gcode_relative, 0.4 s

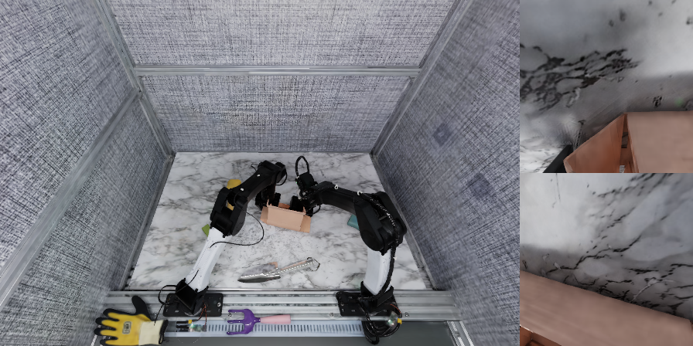R 353 -77 16, 12 36 -93, -18 -91 -37, 0. L 373 36 16, -13 0 -99, -26 -97 3, 54. Camera -124 72 881, 64 0 -77, 0 -100 0

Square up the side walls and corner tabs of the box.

T1 G91 G1 X0.0 Y0.0 Z0.0 A0.0 B0.0 C0.1 S0.0
T2 G91 G1 X-0.1 Y-0.1 Z-0.3 A0.0 B0.0 C0.0 S53.9
